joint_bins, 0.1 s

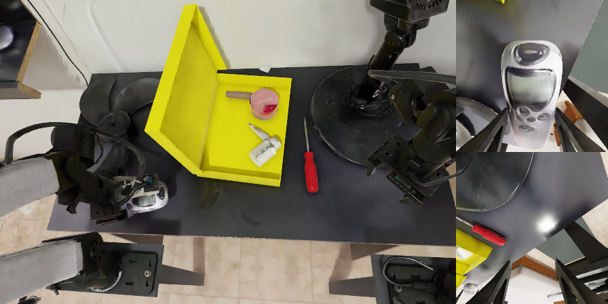R joints 18 82 42 -53 -7 64, 180 -228 132, -10 11 -99, -72 -70 -1, 64. L joints 11 73 18 -31 8 87, 153 316 71, 9 -11 -99, -97 -24 -6, 66. Camera -13 -2 715, 40 13 -91, 6 -99 -12

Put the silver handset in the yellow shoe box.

128 128 128 128 128 128 179 99 109 132 110 124 94 174
